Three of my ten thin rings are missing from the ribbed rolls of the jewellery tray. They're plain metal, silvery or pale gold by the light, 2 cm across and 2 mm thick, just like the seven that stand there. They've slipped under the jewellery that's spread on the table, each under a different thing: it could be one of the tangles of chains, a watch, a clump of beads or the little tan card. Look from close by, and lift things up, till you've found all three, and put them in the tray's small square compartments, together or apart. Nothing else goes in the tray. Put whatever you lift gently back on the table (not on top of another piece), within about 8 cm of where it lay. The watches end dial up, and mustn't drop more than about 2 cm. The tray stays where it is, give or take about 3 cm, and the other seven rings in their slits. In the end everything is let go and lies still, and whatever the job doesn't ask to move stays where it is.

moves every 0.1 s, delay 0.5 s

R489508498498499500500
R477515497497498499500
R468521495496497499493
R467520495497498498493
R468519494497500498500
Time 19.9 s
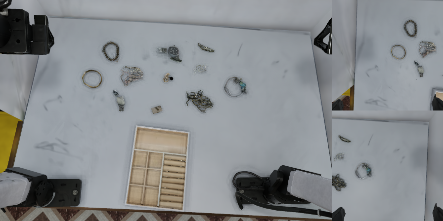C571 R589602321499588547600501499092 L436603320500590544600500500092

R479512496
R480513497499502498495
R476515497499501498495
R469520495498500498500
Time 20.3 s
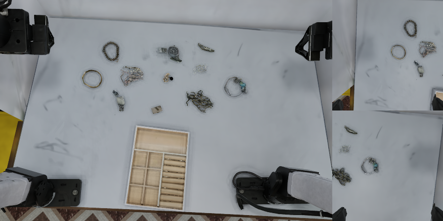C571 R580608321496591541600502505087 L436603320500590544600500500092

R479513497
R479514497499502499495
R475517498498501499495
R468523497496499498500
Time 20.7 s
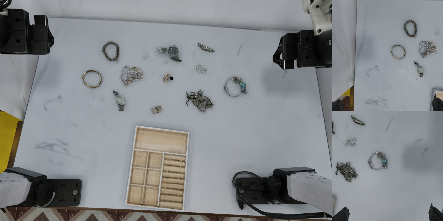C571 R570614319496593536600501509082 L436603320500590544600500500092

R477518499497501498500
R477519499497501498495
R474519499498500498495
R467524498496499498500
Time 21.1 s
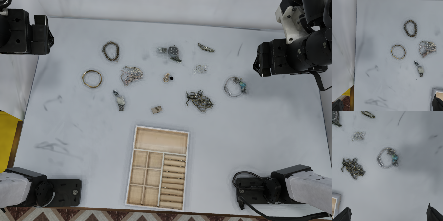C571 R561620318496594533599500512078 L436603320500590544600500500092

R477519498497500498500
R477519498497501498495
R473520498497500498495
R466525498496499498500
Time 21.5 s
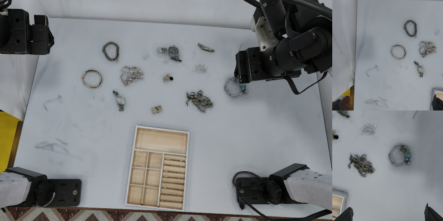C571 R552626316496596529599499515073 L436603320500590544600500500092

R476520498497500498500
R476519498498500499500
R472519497498499499500
R466525496496498498500
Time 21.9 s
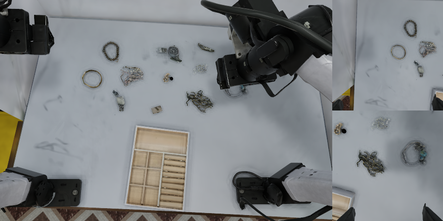C571 R542632315497597524598499518069 L436603320500590544600500500092

R475519497496499498500
R472516499497499500491
R466514501498499502491
R457517500498497502500
